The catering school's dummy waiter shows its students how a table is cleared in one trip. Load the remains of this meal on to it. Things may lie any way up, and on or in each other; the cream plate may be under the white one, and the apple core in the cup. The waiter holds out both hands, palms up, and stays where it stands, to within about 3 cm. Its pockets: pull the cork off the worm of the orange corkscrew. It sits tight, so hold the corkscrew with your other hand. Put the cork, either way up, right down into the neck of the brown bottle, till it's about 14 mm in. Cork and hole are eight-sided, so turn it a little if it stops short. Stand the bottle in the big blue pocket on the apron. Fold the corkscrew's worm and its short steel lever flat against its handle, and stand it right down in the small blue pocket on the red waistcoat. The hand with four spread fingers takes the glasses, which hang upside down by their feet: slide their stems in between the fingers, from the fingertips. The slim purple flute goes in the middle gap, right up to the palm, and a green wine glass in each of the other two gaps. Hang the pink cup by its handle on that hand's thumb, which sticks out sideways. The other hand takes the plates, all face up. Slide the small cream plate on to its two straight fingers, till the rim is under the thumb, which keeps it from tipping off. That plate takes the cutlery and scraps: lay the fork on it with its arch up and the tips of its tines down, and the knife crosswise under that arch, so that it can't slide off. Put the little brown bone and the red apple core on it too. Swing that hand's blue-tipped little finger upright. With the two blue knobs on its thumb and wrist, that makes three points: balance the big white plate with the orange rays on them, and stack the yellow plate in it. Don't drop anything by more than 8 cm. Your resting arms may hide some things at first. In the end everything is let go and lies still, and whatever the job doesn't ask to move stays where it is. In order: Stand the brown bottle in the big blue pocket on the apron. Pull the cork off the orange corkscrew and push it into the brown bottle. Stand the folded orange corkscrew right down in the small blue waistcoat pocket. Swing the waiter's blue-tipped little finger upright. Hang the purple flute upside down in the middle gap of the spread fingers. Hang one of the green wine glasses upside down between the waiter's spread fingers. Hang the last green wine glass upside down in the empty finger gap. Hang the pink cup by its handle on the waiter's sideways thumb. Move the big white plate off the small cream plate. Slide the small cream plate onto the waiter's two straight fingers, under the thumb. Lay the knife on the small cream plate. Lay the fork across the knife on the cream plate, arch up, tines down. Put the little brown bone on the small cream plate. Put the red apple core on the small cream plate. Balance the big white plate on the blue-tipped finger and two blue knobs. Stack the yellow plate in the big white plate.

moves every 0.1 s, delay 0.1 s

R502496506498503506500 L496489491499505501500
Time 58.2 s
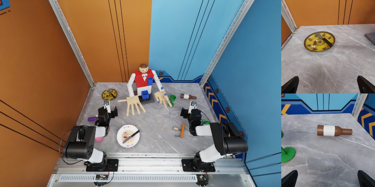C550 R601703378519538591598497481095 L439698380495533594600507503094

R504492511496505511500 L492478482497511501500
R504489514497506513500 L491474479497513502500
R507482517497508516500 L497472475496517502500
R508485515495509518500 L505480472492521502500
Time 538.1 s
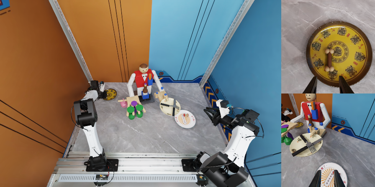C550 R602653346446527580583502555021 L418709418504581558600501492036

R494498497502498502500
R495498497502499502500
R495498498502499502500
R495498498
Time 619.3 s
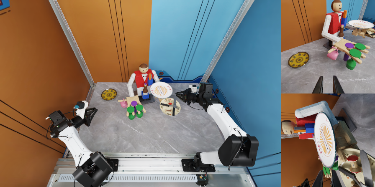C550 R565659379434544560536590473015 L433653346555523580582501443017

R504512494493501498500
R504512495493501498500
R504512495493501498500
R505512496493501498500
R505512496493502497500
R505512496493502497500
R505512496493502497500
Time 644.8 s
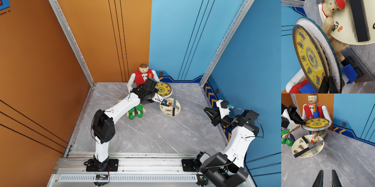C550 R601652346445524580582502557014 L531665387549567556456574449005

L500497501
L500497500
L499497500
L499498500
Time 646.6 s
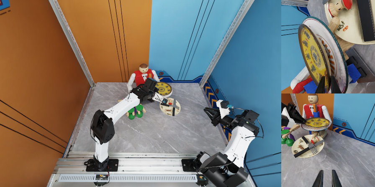C550 R601652346445524580582502557014 L531663388550564558458577451011

L499509499498500503500
L499510499497500503500
L494504493497500503500
L490497487497500503500
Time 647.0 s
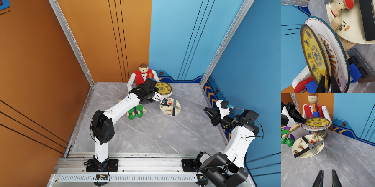C550 R601652346445524580582502557014 L531662388550564558459577451011

L481487477497500503500
L474481469496500503500
L479493474495500505500
L487512483493500506500
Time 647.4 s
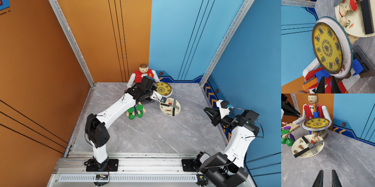C550 R601652346445524580582502557014 L527650383553559561462581455011

L494532492490500509500
L497541496489500510500
L497540496489500509500
L498538497490500509500
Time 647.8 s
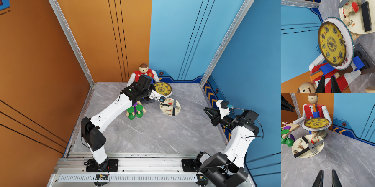C550 R601652346445524580582502557014 L525646380554557562463582456011

L499538497490500509500
L499537497490500508500
L499537498490500508500
L499537498491500508500
L499537498491500508500
L499537498491501508500
L499535498491501508500
L499535498491501508500
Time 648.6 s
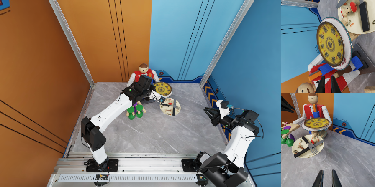C550 R601652346445524580582502557014 L525647380553558562463581456011

L499535498491501508500
L499534498491500508500
L499535498491500508500
L499534498491501508500
L499534498491501508500
L499534498491500508500
L499534498491501508500
L499534498491501508500
L499534498491501508500
L499534498491500508500
L499534498491500508500
L499533499492501507500
L500530499492500507500
L500530499493500507500
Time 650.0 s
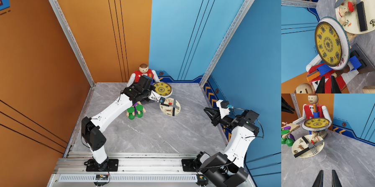C550 R601652346445524580582502557014 L524648380552560561462580454011

L500530499493500507500
L500529500493501506500
L500529500493500506500
R500500500500500500540 L486527497489498500500
R500500500500500500540 L472526494484495494500
R500500500500500500540 L461521489482493489500
R500500500500500500540 L454506487483491485500
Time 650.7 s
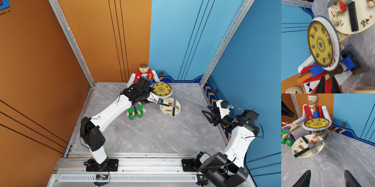C550 R601652346445524580582502557058 L520653379552563557464577447011

R500500500500500500531 L467498487488494486500
R500500500500500500512 L471498485488494485540
L470505485487494485540
L471511487486494488540
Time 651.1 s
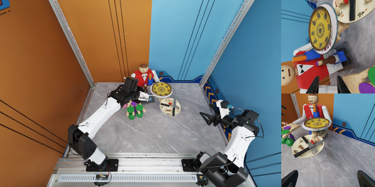C550 R601652346445524580582502557094 L507650376556560557482576438040

L467508487487493487540
L467505486487493485535
L470507486488494487515
L469505486488493486500
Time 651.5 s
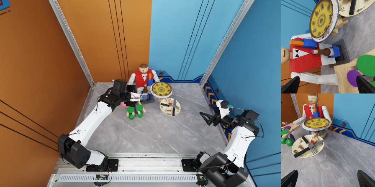C550 R601652346445524580582502557094 L495650373558557558499572431093

L468505485488493485500
L472509487488494487500
L470508487488493485500
L470508485488493484500
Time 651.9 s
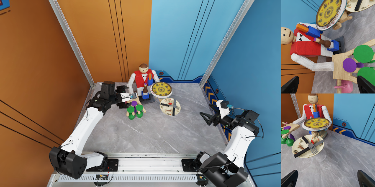C550 R601652346445524580582502557094 L483648370559552562516568428094

L474510487488494486500
L472507486489494485500
L472508484488494483500
L476511485488495485500
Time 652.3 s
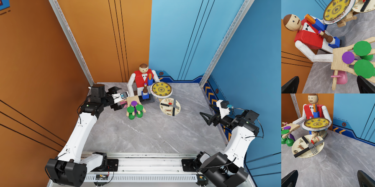C550 R601652346445524580582502557094 L472647367560547565532560427094

L474511484488494484500
L473511482488494482500
L477513484488496484500
L476513482488495482500
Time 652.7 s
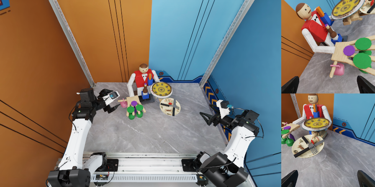C550 R601652346445524580582502557094 L460647363558541570549552430094

L476514480487496480500
L480516481488496483500
L479516479488496481500
L479517476488496479500
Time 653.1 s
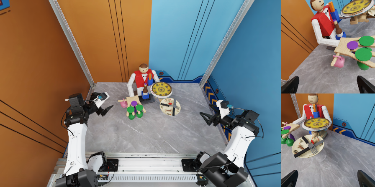C550 R601652346445524580582502557094 L450647359556536574562541433094

L482516479488497481500
L485515479489497480500
L490514480490499480500
L487515480491498480500
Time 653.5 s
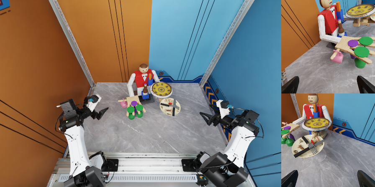C550 R601652346445524580582502557094 L442649354554532578572529437094

L493513484492500483500
L497512485493501484500
L498512487494501485500
L496512488494500485500
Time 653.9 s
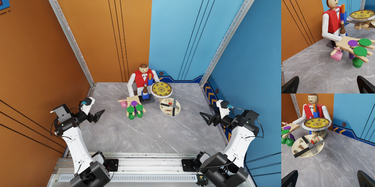C550 R601652346445524580582502557094 L437650350553529580578519441094

L498512489494500485500
L499511490495501486500
L499510491495501486500
L498510491495500486500
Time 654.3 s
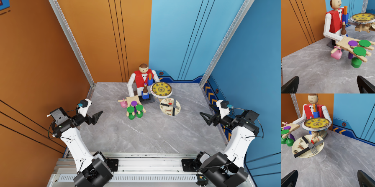C550 R601652346445524580582502557094 L434651348552527581581513443094

L498509492495500487500
L501508493496501488500
L503507495496502490500
L504506496497502491500
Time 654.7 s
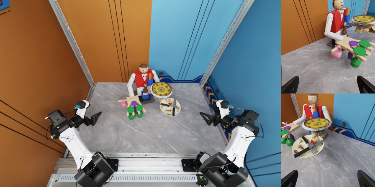C550 R601652346445524580582502557094 L433652347552525582583509445094

L504506497497502491500
L504505497497502491500
L503505497497502491500
L503506497497502491500
L503506497496502491500
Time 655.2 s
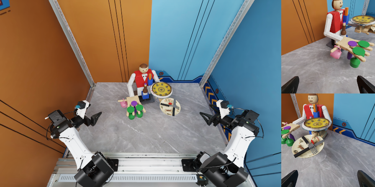C550 R601652346445524580582502557094 L433652346552525581582509444094

L503506497496501491500
L503505498496501491500
L503505498497501491500
L503505498497501492500
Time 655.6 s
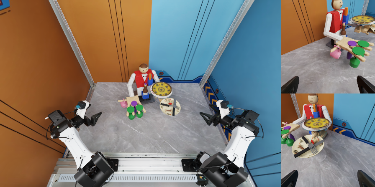C550 R601652346445524580582502557094 L433653346553525581582509444094

L503505497497501492500
L503504497497502492500
L504504497497502492500
L503504497497501492500
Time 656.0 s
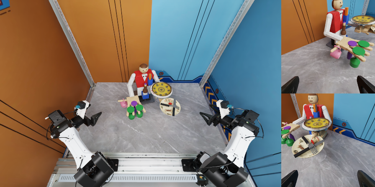C550 R601652346445524580582502557094 L433653346553525581582509444094

L503504497497501491500
L503504497497501492500
L503504497497501492500
L503504497497501492500
L503504497497501492500
L503504497497501492500
L503504497497501492500
L503504498497501492500
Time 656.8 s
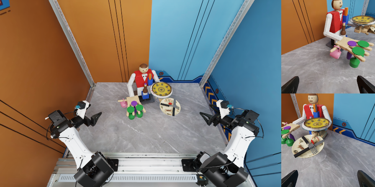C550 R601652346445524580582502557094 L433653346553525581582508444094

L502504499497501494500
L501503499498501496500
L501502499499501497500
hold
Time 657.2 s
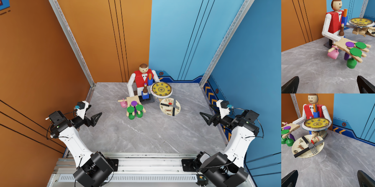C550 R601652346445524580582502557094 L434654346555524580582503443094

hold
hold
hold
hold
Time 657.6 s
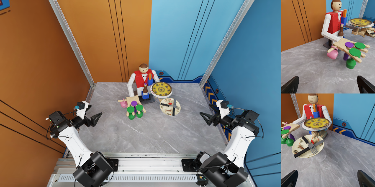C550 R601652346445524580582502557094 L434654346555523580582502443094

hold
hold
hold
hold
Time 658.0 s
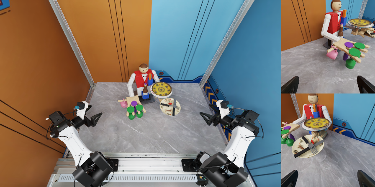C550 R601652346445524580582502557094 L434654346556523580582501443094

hold
hold
hold
hold
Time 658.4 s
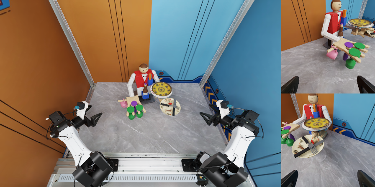C550 R601652346445524580582502557094 L434654346556523580582501443094

hold
hold
hold
hold
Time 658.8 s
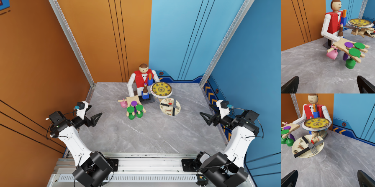C550 R601652346445524580582502557094 L434654346556523580582501443094

hold
hold
hold
hold
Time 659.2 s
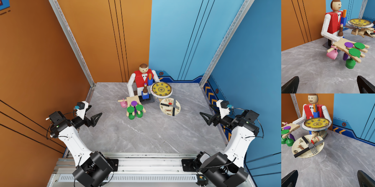C550 R601652346445524580582502557094 L434654346556523580582501443094

done
